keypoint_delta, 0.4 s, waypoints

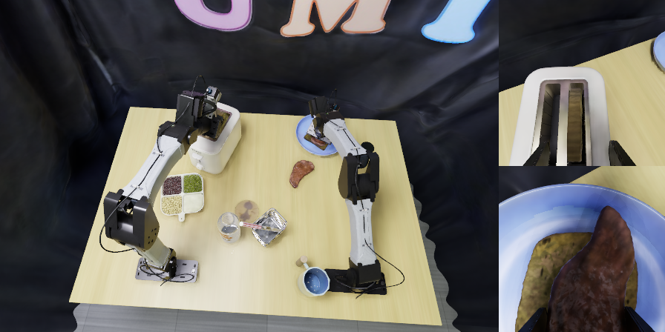R 318 966 650, 29 88 39, 84 -4 -54, 62. L -106 753 565, 32 65 69, 91 1 -42, 50. Camera 1002, 1 89 46, 100 -1 0

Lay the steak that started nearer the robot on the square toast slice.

R493498501506494504496498510 L500501499505499498497501502
